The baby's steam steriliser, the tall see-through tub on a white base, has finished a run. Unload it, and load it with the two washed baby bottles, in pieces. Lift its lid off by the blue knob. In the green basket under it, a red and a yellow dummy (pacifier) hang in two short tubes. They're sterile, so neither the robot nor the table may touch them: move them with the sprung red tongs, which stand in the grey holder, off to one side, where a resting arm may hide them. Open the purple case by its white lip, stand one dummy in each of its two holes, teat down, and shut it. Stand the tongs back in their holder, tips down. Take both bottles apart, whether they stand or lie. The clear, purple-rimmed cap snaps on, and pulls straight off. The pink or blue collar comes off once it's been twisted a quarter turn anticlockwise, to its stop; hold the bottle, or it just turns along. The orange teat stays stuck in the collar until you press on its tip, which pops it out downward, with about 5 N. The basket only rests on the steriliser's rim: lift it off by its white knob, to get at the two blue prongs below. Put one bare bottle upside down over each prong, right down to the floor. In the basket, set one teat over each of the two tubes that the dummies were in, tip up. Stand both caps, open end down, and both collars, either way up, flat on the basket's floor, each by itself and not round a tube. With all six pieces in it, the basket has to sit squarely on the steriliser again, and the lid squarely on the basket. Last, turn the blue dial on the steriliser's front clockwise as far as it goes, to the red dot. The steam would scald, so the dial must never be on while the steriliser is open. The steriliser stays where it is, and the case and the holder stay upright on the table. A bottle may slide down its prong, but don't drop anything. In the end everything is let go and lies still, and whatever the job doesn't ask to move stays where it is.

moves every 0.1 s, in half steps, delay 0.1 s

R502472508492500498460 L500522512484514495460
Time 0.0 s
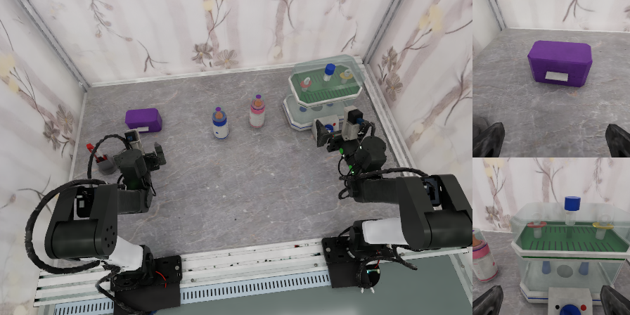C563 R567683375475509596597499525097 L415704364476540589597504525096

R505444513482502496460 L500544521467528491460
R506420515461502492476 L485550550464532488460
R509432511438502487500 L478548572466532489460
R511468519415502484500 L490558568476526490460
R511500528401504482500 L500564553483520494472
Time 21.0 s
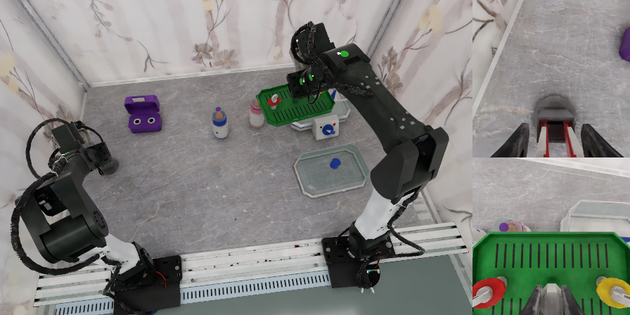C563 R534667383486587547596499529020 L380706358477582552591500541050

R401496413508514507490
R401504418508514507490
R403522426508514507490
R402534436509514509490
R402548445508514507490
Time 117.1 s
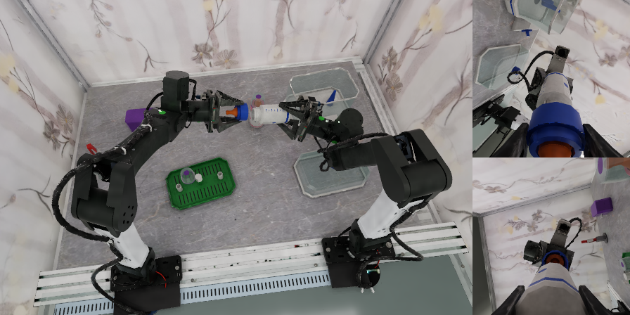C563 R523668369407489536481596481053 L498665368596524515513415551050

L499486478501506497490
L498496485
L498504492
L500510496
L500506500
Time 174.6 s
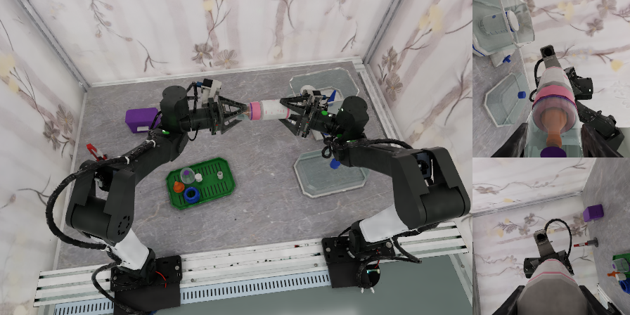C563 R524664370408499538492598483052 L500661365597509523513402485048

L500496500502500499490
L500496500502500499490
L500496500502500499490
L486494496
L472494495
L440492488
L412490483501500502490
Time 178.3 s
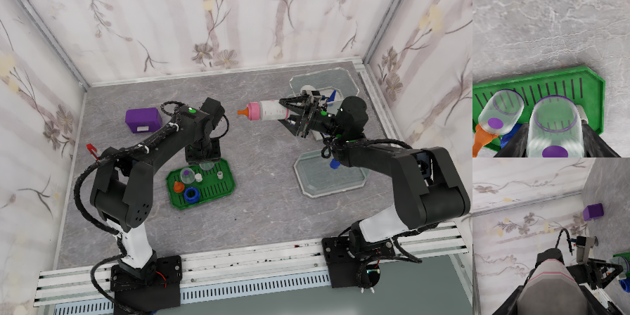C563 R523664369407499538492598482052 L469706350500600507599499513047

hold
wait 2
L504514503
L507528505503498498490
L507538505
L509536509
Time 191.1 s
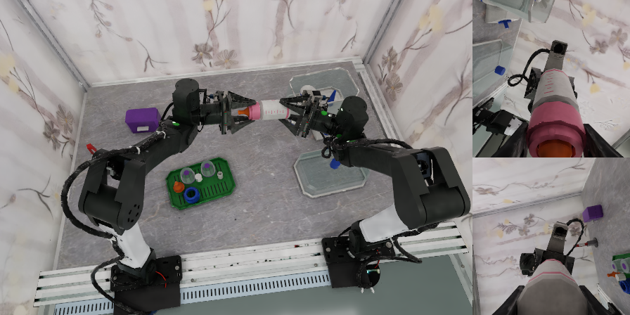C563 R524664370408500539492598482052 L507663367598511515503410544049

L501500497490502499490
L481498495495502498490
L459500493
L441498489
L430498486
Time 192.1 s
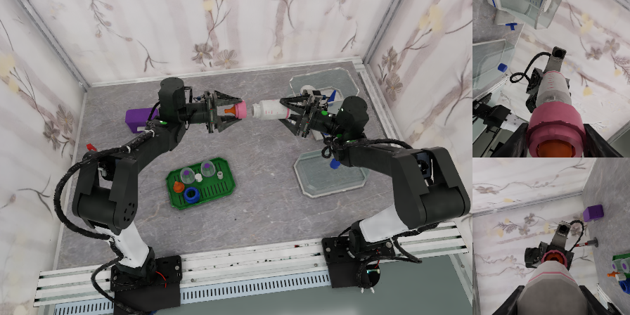C563 R524664370408499538492598483052 L498663369598511516502413549049

L497488474
L497488479
L498494488
L499504494
L500506500
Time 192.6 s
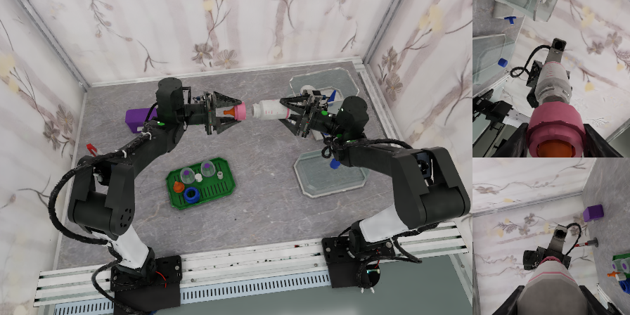C563 R524664370408499538492598483052 L498661366598511514503412547049

L501504502
hold
hold
R524498519504510491490 L481538511510490517490
R550494536509520483490 L463574521518480536490
R577498555515532462490 L446598526525474557490
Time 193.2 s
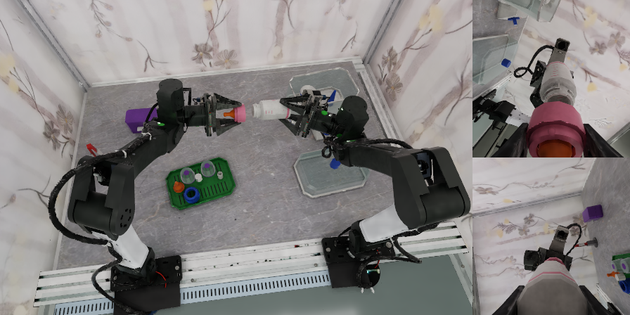C563 R526664372409501541494598483052 L497665366598516515507411545049

R596504565520540445490 L432606529531472572490
R595516563517542428490 L433598524533482583490
R593536555511540418490 L438584521533492587490
R586548543504534413490 L442566519530504591490
R584546535500528410490 L443564516526512591490
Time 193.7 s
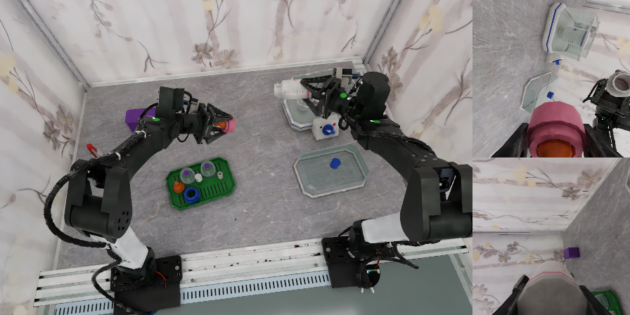C563 R543660386427523564526596496052 L486681369580551530543415531049

R583538529496520408490 L442570512517522591490
R582530527496516408490 L447582507508530592490
R581534526489508407490 L446590503501536591490
R582548523482504407490 L443586497497542589490
R582550520476498408490 L442578496493548586490
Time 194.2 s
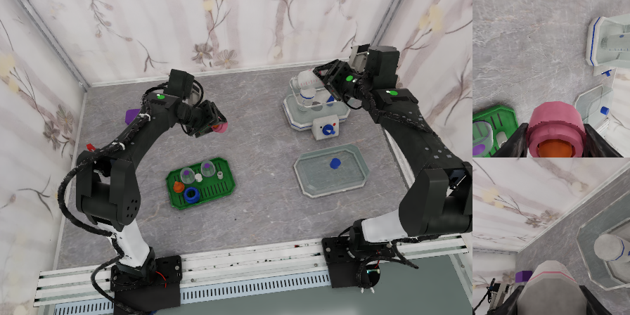C563 R556658395454551573570571494052 L480688373552582525582444511049

R583546517471494408490 L441574497490552584490
R584542515468488410490 L440574499488554580490
R586540514464484412490 L437576499484556578490
R591542527464480419490 L439586502482554570490
R597542542466480423490 L442596507480550562490
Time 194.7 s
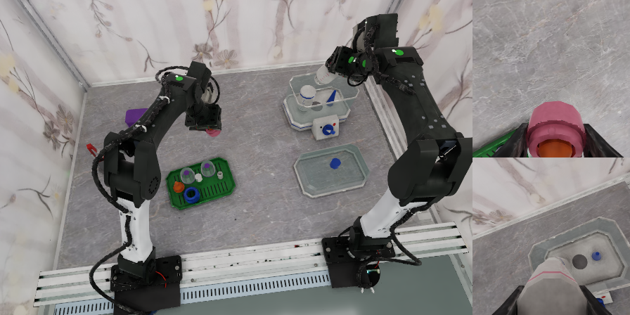C563 R569659405482574565596528494052 L474699377520597512597483481049

R582566548468482442490 L454602500482534545490
R562592545469486458490 L462604494484522532490
R535606517472490474490 L474572490489512522490
R517604502478494485490 L482550492493506516490
R509566491486496492490 L486534496495502512490
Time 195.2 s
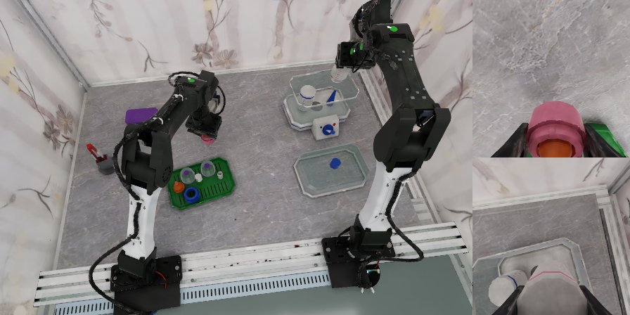C563 R580672416497584554600504499052 L469711377506600503594495466049

R506536494494498494490 L488530495495500512490
R503514498 L489530492492500511490
R504514495 L488530491492500511490
R504514491495498496490 L488528491493500508490
R504514491495498496490 L491516491495500507490
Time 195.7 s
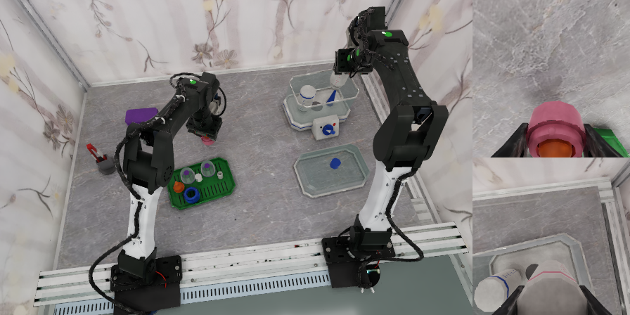C563 R580675416498585553600502500052 L469714377503600502594498466049

R502510492 L494506494
R502506492 L496500497
R502500495
R501498497
R499494498
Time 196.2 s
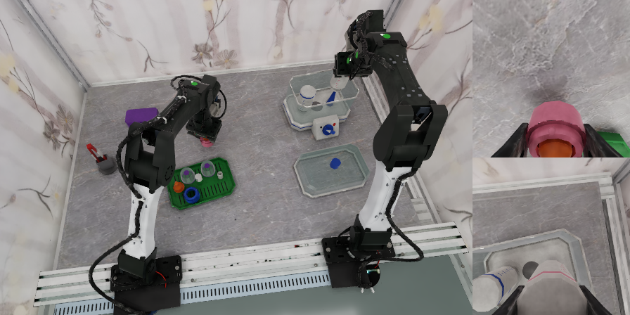C563 R581677415499586551600501501052 L468715377501600502594499466049

R499494498
R499494498
R499494498
R501494497 L502498503
R499496498 L502498503
R499496498 L502498503
R499496498
R501496497
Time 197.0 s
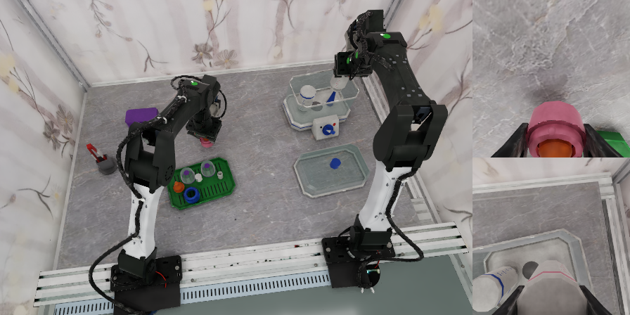C563 R581677415499586551600501501052 L468715377501600501594499466049

R501496497
R499496498
hold
hold
hold
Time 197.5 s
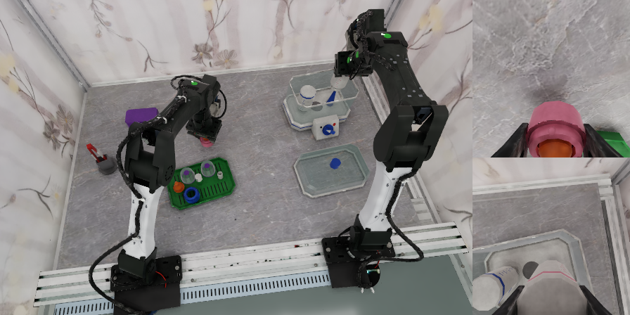C563 R581677415499586552600501501052 L468715377501600501594499466049

hold
R500516504 L501508502
R500530509503500501490 L502518503
R498546508 L501524502
R499552510 L501528502
R497540515507500501490 L500528500
R499528519509500500490 L500530496
R498522517509500500490 L498532492
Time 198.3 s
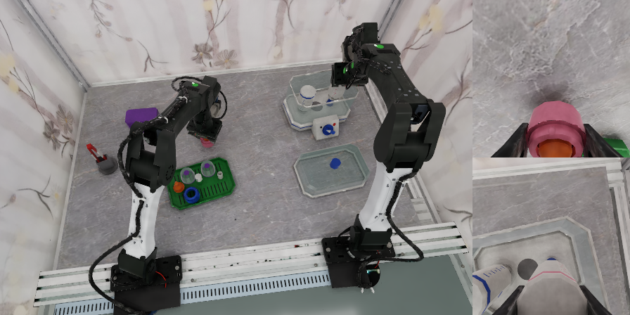C563 R581687413499587549600501501052 L468717377501600502594499466049

R499522514509500500490 L498530492
R501522513507500501490 L499524494
R501518513507500501490 L500518496
R500516512506500499490 L501514497
R499518510 L500512496
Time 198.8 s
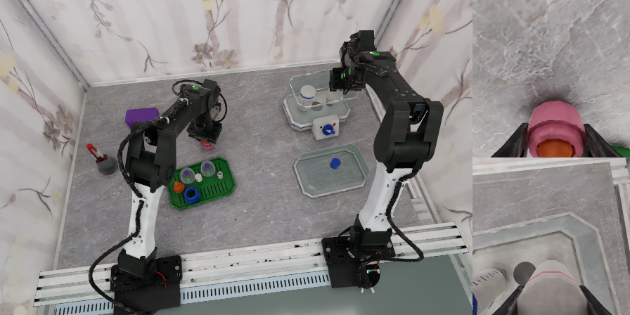C563 R581693414499587550600501501052 L468720377501600502594499466049

R500516509 L499510494
R500516509 L500506496
R499514507
R501514506503502501490
R498510505
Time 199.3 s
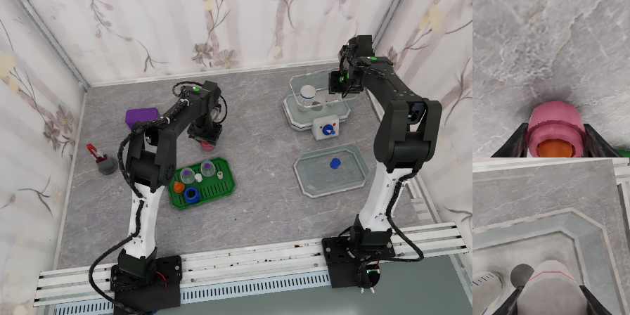C563 R581696414499586551600500501052 L468721377501600501594500465049

R498506505
R500506504
R500506504
R500506504
R500506504
R500504504
R500502504
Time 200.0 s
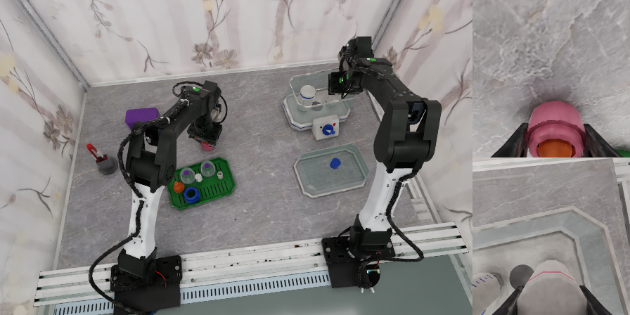C563 R581696414499586551600500501052 L468721377501600501594500465049

R500502504
R499502503
hold
hold
hold
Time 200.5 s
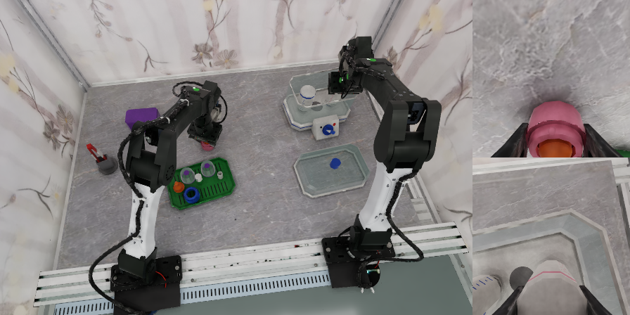C563 R581696415499586552600501500052 L468721377501600501594500465049

hold
hold
R500504500
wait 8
R500502500500498500514 L499502498500500500514
R500502500500498500511 L499502498498500501511
R500502500499498498507 L499502498498500501508
R499504498 L501496502
R499504498 L501496502
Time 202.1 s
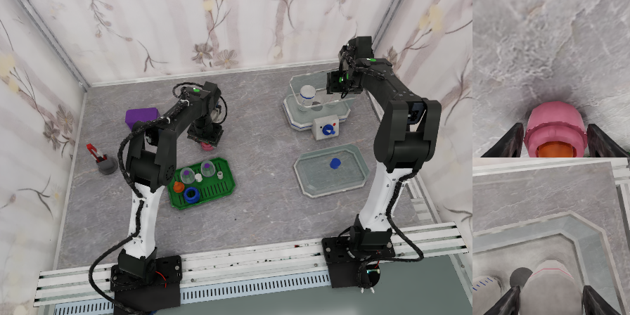C563 R581696415499585552600501500062 L468722376500600501594500465060

hold
R499504498 L501496502
R499504498 L500494504
R499504498 L501494502
R499488498 L501484502
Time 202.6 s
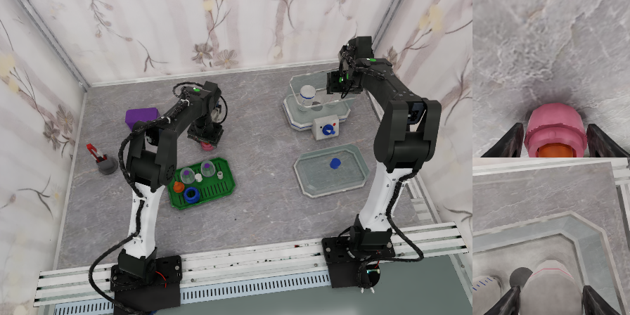C563 R581696415499585552600500500062 L468721377501600501594500465060

R499472498 L500474500
R500460500 L500468500
R500454500 L500466500
R500460496 L498470497
R500466491 L498470497497500499500
